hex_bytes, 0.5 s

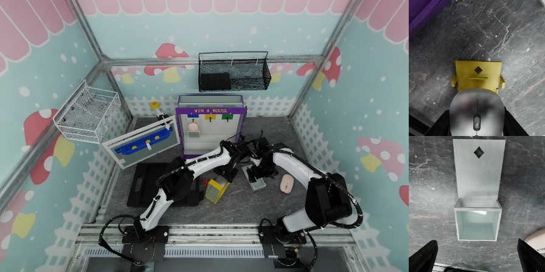R 273 803 367, -1 100 -1, 95 1 30, 91. L 99 819 377, -2 100 0, 81 2 -59, 56. Camera 881, 0 78 62, 100 1 0

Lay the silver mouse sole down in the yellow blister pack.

80080080080080080001076E81490F81E82C7E789E
